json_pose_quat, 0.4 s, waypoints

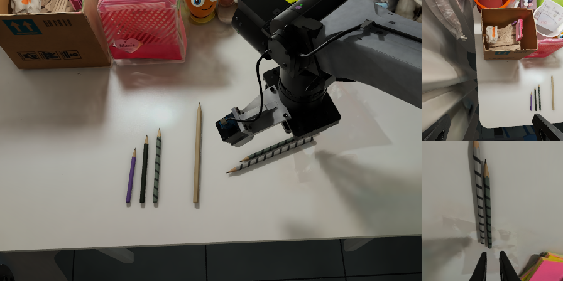R 272 -84 56, -1 -4 -100, 92 39 -2, 17. L 273 352 308, 47 -2 -88, -2 -100 1, 94. Camera 0 -5 709, 35 6 -93, 2 -100 -6
{"right": {"position": [0.272, -0.084, 0.056], "rotation": [0.007, 0.553, 0.833, -0.019], "gripper": 0.017}, "left": {"position": [0.273, 0.352, 0.308], "rotation": [0.007, 0.970, -0.006, 0.242], "gripper": 0.094}}

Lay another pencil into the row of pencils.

{"right": {"position": [0.271, -0.083, 0.025], "rotation": [0.002, 0.542, 0.840, -0.002], "gripper": 0.016}, "left": {"gripper": 0.095}}
